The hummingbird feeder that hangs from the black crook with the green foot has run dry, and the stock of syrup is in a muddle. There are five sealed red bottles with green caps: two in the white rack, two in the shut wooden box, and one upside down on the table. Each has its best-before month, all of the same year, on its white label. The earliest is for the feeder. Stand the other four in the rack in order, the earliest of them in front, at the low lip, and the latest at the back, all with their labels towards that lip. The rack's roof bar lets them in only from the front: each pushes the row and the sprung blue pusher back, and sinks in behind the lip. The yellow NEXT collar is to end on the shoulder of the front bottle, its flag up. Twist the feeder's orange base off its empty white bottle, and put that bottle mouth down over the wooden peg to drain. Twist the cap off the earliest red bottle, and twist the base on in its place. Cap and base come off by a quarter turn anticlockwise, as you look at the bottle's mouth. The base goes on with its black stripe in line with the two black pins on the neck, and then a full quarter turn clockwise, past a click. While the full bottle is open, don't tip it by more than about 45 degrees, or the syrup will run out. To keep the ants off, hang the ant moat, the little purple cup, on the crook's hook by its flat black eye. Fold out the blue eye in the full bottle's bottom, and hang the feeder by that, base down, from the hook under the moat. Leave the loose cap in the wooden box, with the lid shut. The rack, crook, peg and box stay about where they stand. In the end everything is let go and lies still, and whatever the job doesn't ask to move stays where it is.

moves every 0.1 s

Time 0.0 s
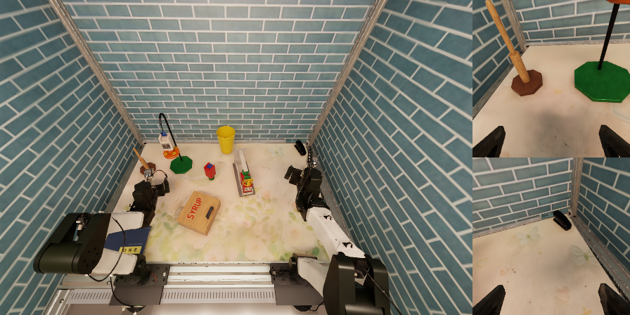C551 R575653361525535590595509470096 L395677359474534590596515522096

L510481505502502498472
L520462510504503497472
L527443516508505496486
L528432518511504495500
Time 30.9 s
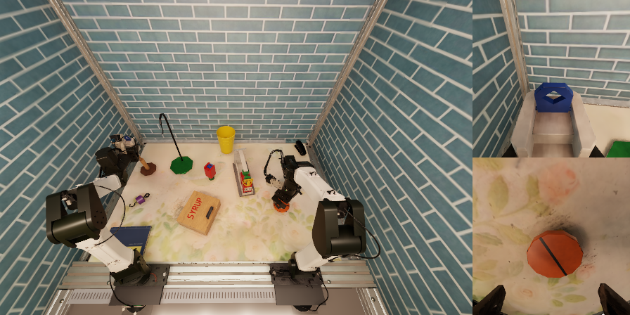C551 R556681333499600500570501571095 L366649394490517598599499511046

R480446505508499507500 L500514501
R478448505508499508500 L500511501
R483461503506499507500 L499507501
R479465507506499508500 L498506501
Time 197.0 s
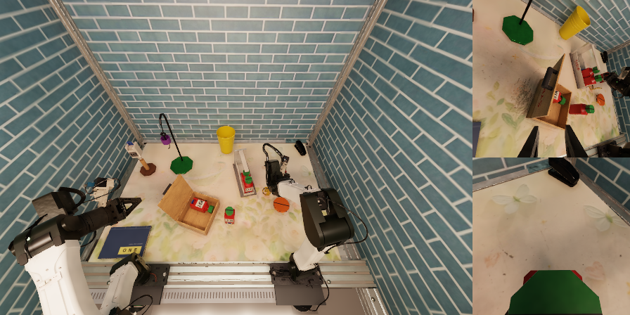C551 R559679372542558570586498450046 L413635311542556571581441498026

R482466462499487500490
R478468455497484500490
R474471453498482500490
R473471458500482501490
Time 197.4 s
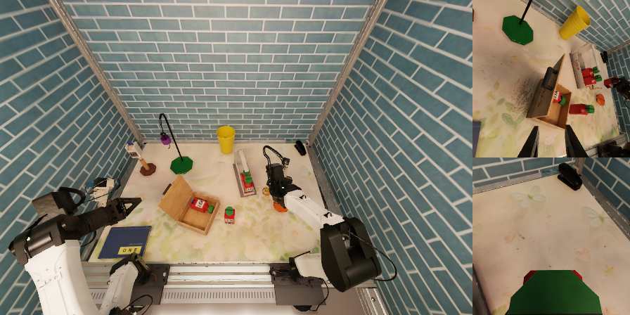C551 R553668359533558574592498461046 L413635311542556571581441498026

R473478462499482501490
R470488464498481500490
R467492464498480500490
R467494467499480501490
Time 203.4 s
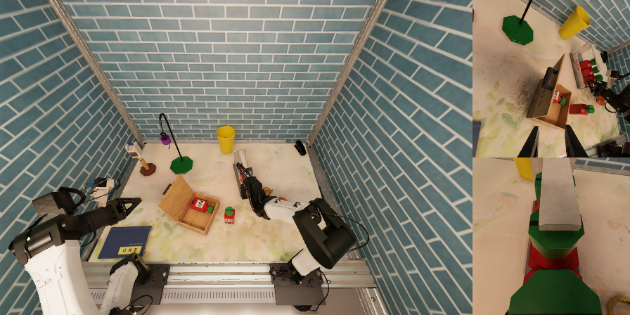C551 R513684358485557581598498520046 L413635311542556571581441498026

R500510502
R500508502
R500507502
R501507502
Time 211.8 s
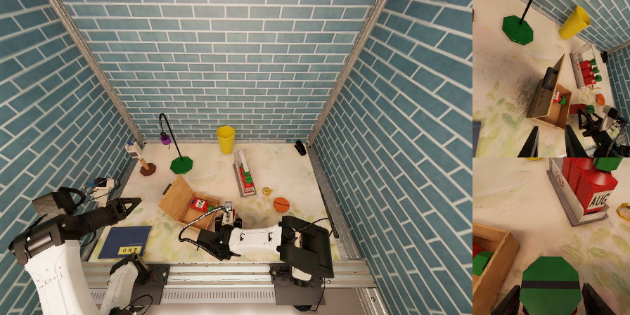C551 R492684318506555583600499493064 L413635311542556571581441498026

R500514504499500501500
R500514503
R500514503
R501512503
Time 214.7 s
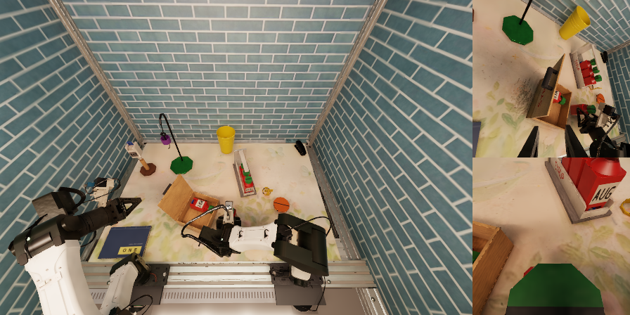C551 R493688319508558581600497493046 L413635311542556571581441498026

R520467525503488505490
R520479524504488505490
R518487524504485503490
R510487525505482503490
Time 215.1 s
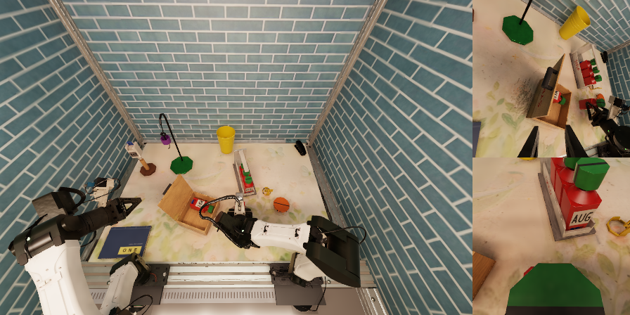C551 R504682326501559581600497501046 L413635311542556571581441498026

R515485528506481505490
R507481524507485506490
R500479522509485506490
R497479520509484506490
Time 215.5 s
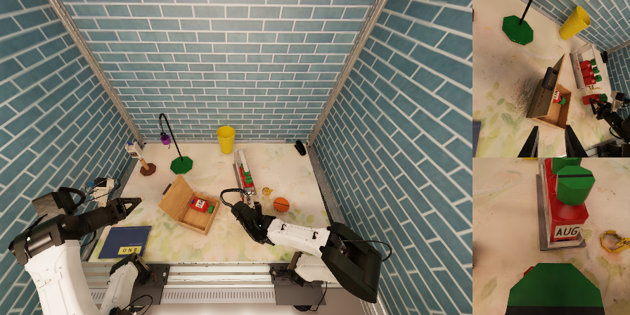C551 R512683332492560580599497512046 L413635311542556571581441498026

R503480520508486506490
R504479519509488506490
R497478516509489507490
R495479514509490507490
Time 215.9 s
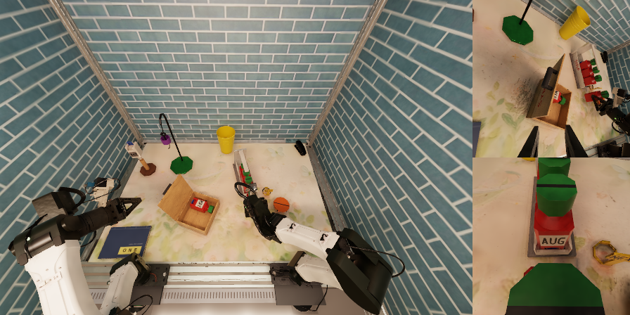C551 R517683336487560579598496519046 L413635311542556571581441498026

R495479512509491507490
R495478512510492507490
R494481508508495506490
R493484506506499506490
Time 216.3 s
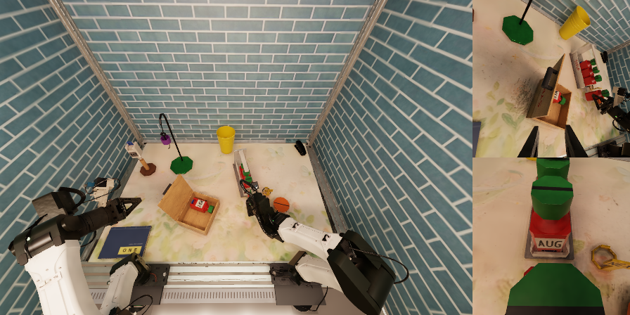C551 R519683337484560578597497523046 L413635311542556571581441498026

R494486504505501506490
R496486504505502506490
R496485506505502506490
R495483507506502506490
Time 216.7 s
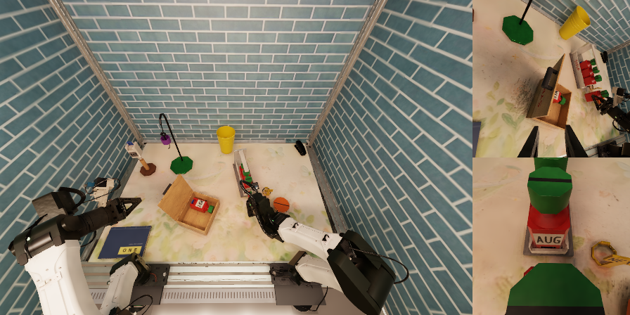C551 R520684337485562577597497522046 L413635311542556571581441498026

R494482508507501506490
R494481508508501506490
R493480509508501506490
R493481509508501506490
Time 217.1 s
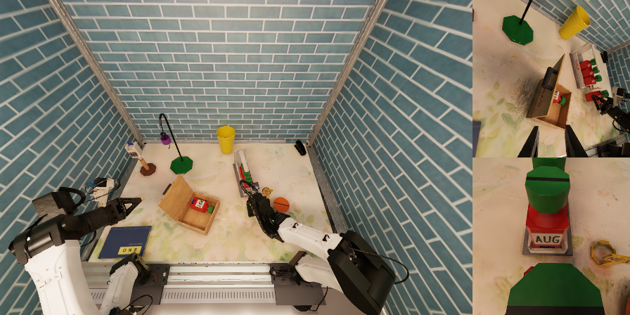C551 R520683337485561577598497521046 L413635311542556571581441498026

R493482508507501506490
R494486506506500505490
R496491504503500503490
R498495502
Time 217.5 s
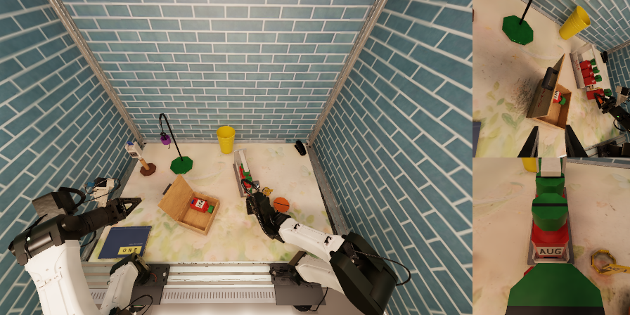C551 R518680339483556581598500521046 L413635311542556571581441498026

hold
hold
hold
hold
hold
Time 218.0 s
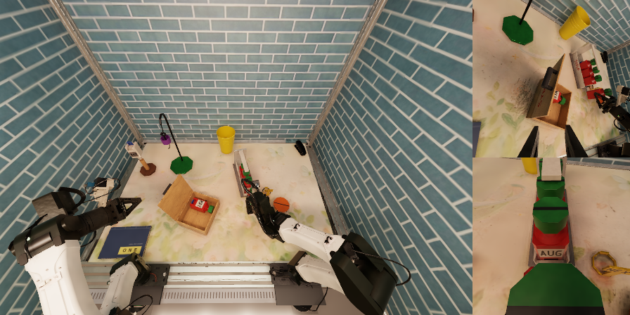C551 R518679339483556581598501520046 L413635311542556571581441498026

hold
R500502499
R500502499
R499503509
R498505518500501499490
R496505525
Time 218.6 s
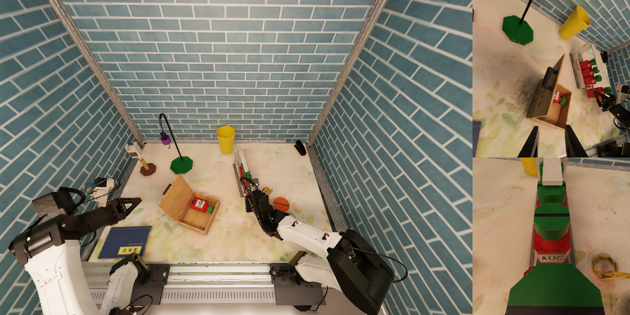C551 R517679341483556581598501520046 L413635311542556571581441498026

R495505527
R493501526
R492499526
R492500526501497500490
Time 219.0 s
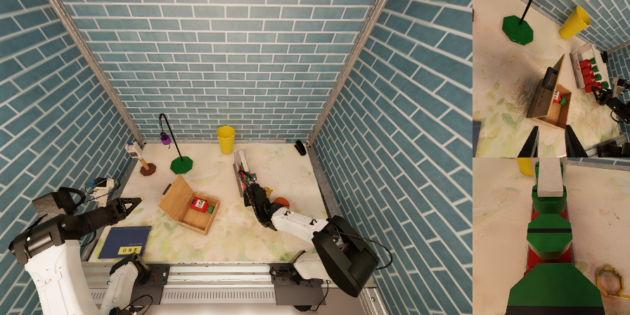C551 R516680348485558580598500519046 L413635311542556571581441498026

R493498529502498501490
R493496531503498501490
R493495531504499502490
R494494525504499502490
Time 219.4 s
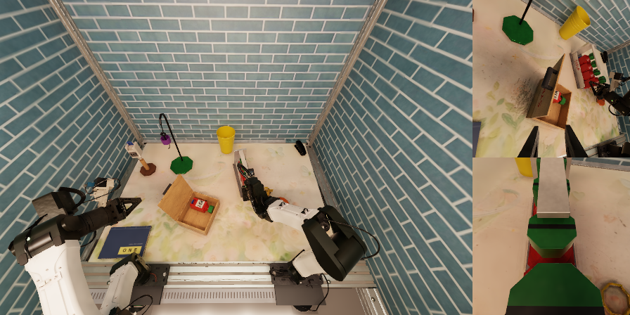C551 R514681355485560579598499519046 L413635311542556571581441498026

R496494518504499502490
R497493513504499502490
R497498511505499502490
R497502511505499502490
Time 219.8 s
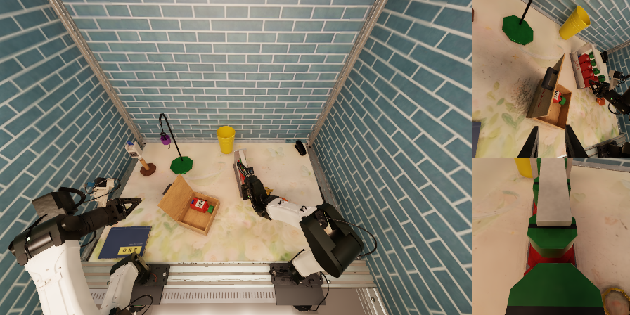C551 R514681356485560579598499520046 L413635311542556571581441498026

R496506510505499502490
R496507508504499502490
R497509506504499502490
R497511504503499502490
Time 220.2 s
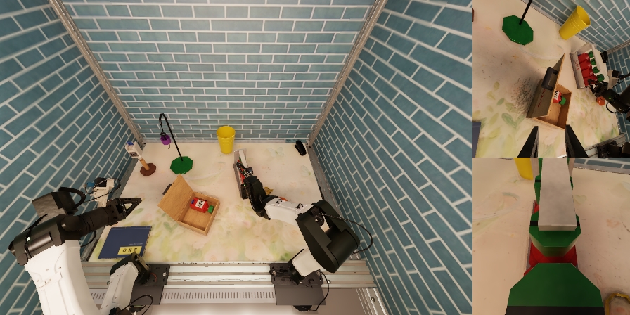C551 R513683357485558580598499520046 L413635311542556571581441498026

R498513503503499502490
R499514502
R500513502
R500510502
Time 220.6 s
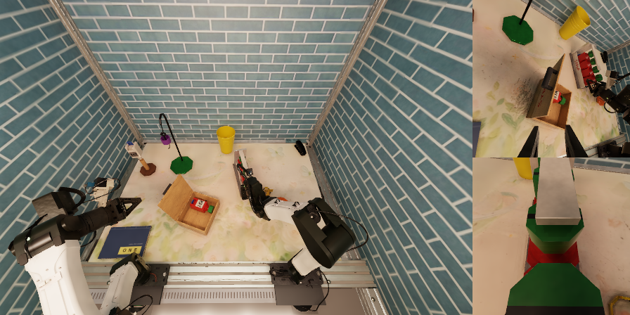C551 R513685358485557581598499519046 L413635311542556571581441498026

R500508502
R499507501
R499507501
R499508501
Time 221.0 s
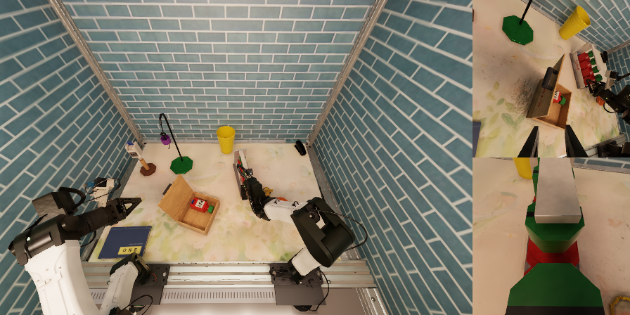C551 R513685358485556581598499519046 L413635311542556571581441498026

R499506501
R498504500
R499504500
R499504500
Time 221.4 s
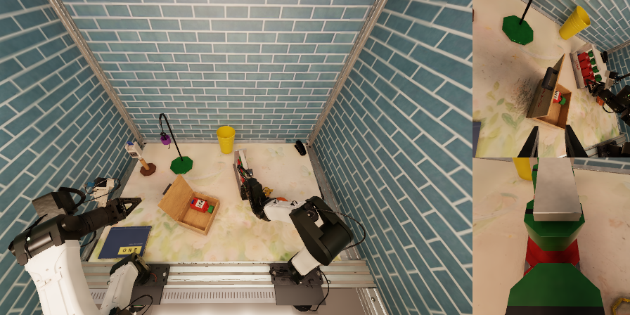C551 R513686358484555582598499519046 L413635311542556571581441498026

R499504499499498500519
R499504499499498500519
R500504498498499499514
R504509496496500497500
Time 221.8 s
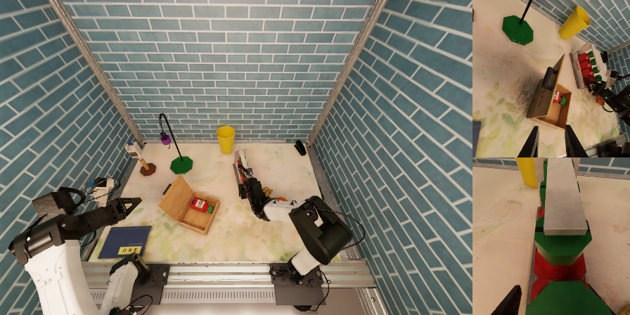C551 R512684359481552583598502521064 L413635311542556571581441498026

R505510495496500497500
R505510495496500497500
R504508495496500497500
R503507495497500497500
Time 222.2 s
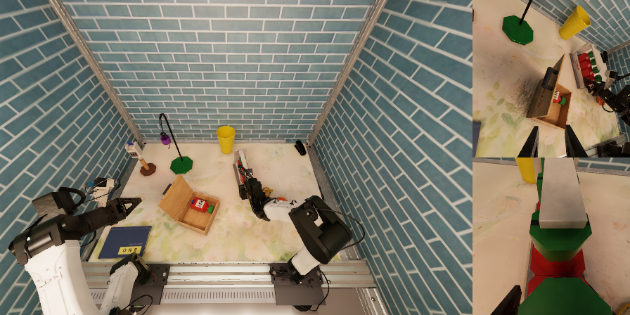C551 R512685359482555582598501521064 L413635311542556571581441498026

R502505497
R501502498
hold
hold
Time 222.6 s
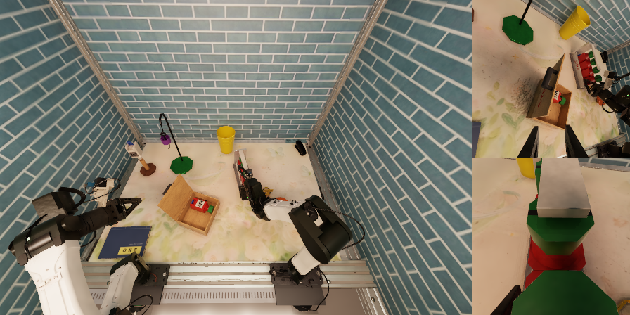C551 R513686358482556581598500521064 L413635311542556571581441498026

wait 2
R506495487499501499500
R510490473497502498500
R514484465497502498500
R510471461
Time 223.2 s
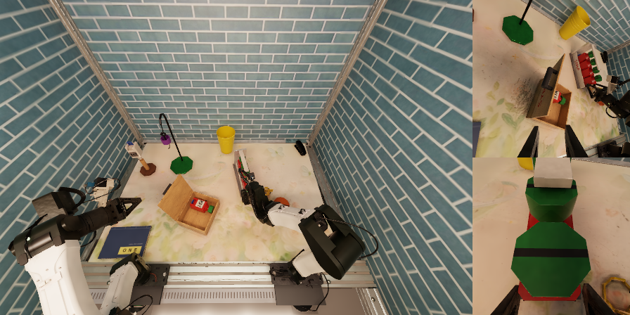C551 R516684350484558580598498521064 L413635311542556571581441498026

R510468458499501500500
R493466465497493499500
R477464474496486498500
R466475482493480495500
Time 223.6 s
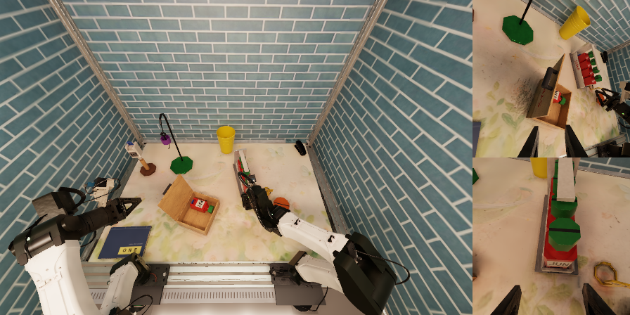C551 R513673341478559578596498529064 L413635311542556571581441498026

R458481485492476494500
R457489484491474493500
R456496483490473493500
R456498482490472493500
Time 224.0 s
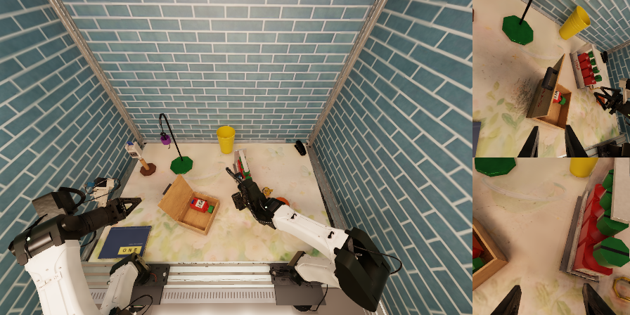C551 R501670337466567566586494551064 L413635311542556571581441498026

R456496482491472494500
R456495482492472495491
R455496481492471495491
R456499480492471495495
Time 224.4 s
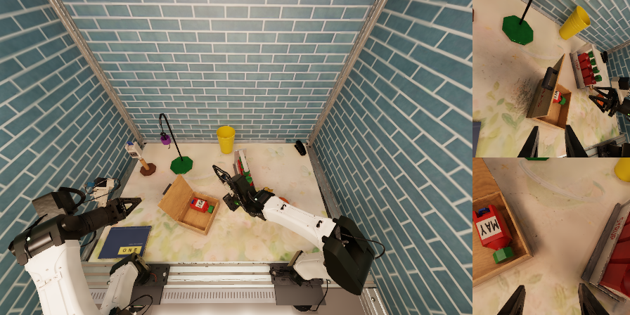C551 R489670334456575550570494571055 L413635311542556571581441498026

R456501480491471495500
R469499483494479497500
R472500484494481497500
R475500484494482498500
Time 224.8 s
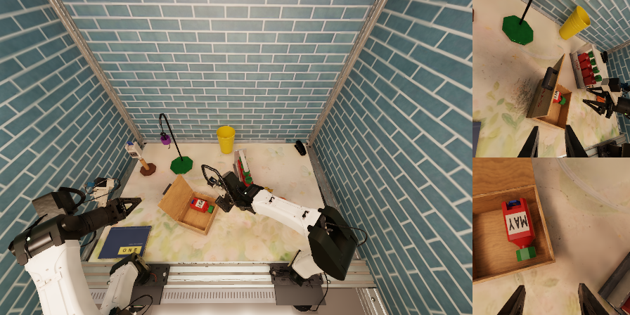C551 R481672330452580535554495584055 L413635311542556571581441498026

R472500487494482498500
R478499489496486499500
R481500489496488500500
R483499491497490500500
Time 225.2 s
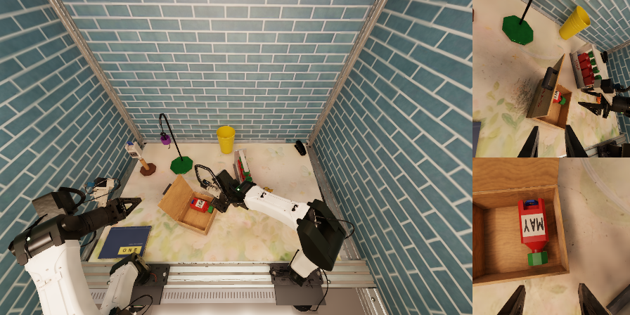C551 R476674328451583526543497590055 L413635311542556571581441498026

R483499493497491501500
R483498494497492501500
R484498493497492501500
R484497494498493501500
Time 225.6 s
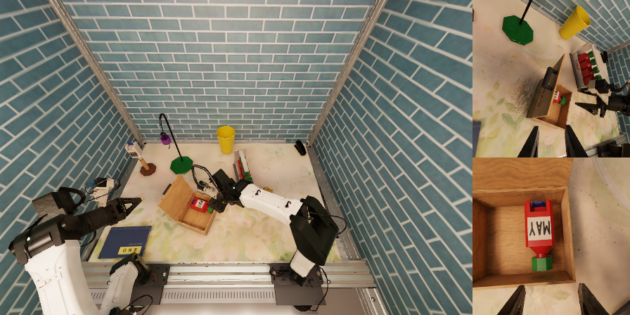C551 R473676328451584522538498592055 L413635311542556571581441498026

R484498494498493501500
R487497494498494501500
R489496495498495502500
R491494495498496502500
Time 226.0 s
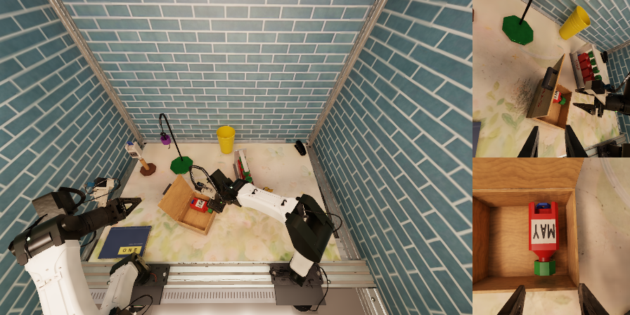C551 R472677328451585520535498594055 L413635311542556571581441498026

R491493495498497502500
R492493496498497502500
R492494496498497502500
R493496496499497502500
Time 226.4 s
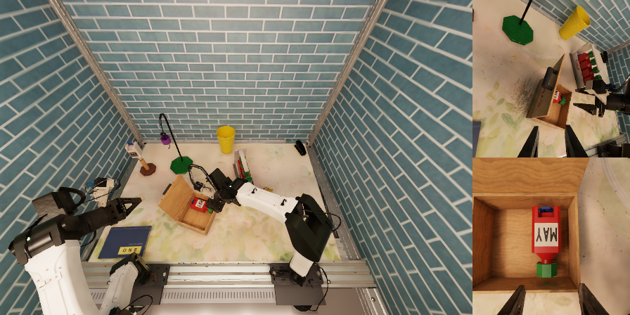C551 R470675327450584518534499594055 L413635311542556571581441498026

R496498496
R498499498
hold
hold
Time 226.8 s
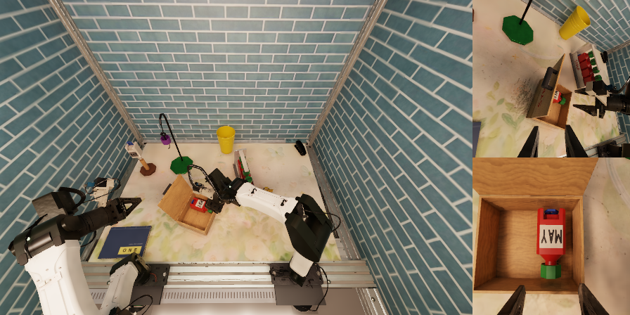C551 R469675326449584517532500595055 L413635311542556571581441498026

hold
R495510502500501501500
R489519504
R484527505
R482529505500502502500
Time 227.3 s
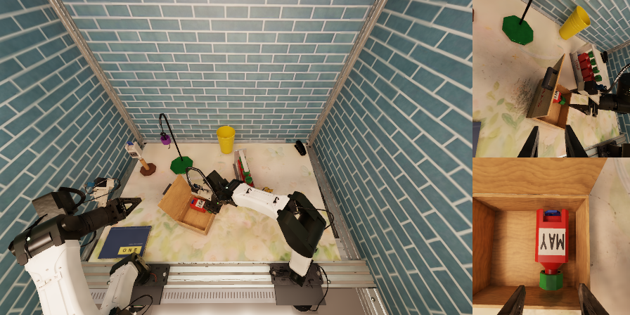C551 R467680327449585516531501595055 L413635311542556571581441498026

R483525505501502503500
R485520507501503503500
R490513505501503503500
R492513505501503502500
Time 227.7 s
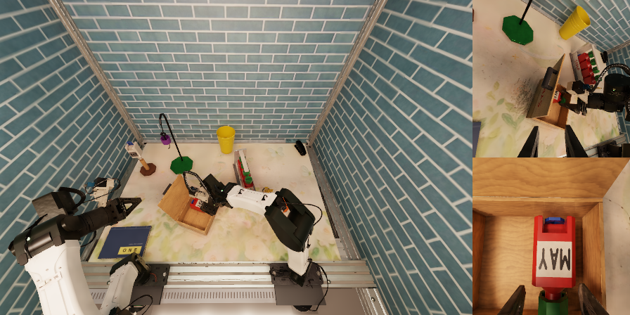C551 R462687328448584515531502595055 L413635311542556571581441498026

R492511505501503502500
R492513505
R495510504
R495507504
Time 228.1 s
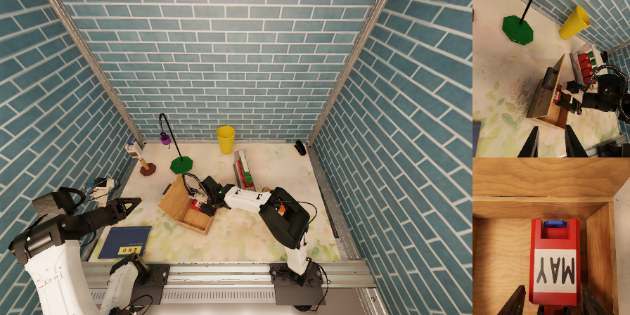C551 R461691328448584515531502595055 L413635311542556571581441498026

R494504505502502501500
R493506505502502501500
R493507505
R493507506502502501500
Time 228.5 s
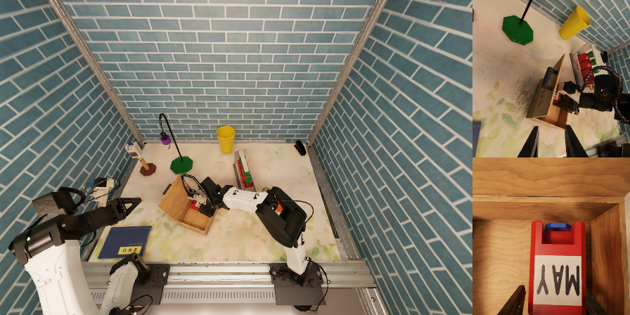C551 R459693328448584515531502595055 L413635311542556571581441498026

R494503507502503502500
R496501507502503502500
R498500507502503501500
R498501507502503501500
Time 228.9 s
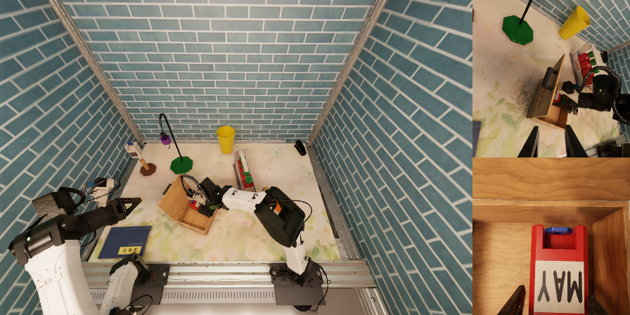C551 R458694328448584515531502595055 L413635311542556571581441498026

R498501506502503501500
R499501506502503501500
R499501506502503501500
R500501504
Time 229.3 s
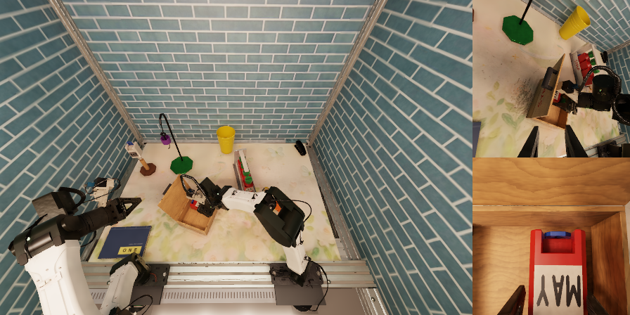C551 R457693329447583516532502595055 L413635311542556571581441498026

R501501504
R502502503
R503502502
R502502501501500499481
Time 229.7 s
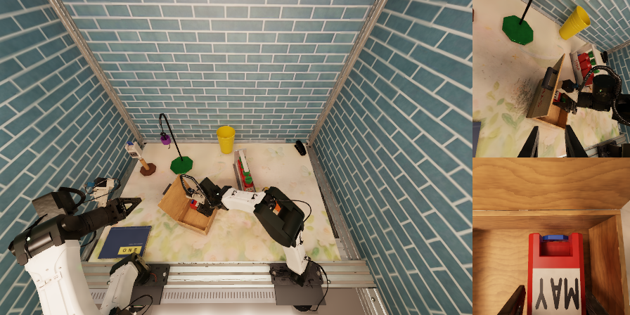C551 R457693330447583518533501594051 L413635311542556571581441498026

R502502500500499499481
R503503497499499499490
R502503496498499499491
R502503496498499499491
R502503496499499499491
R502503496
R502502496
R503503497
R503502497
R503502497
R503503497
R502502497
R502502497
R503487497
R503471497
R503460497
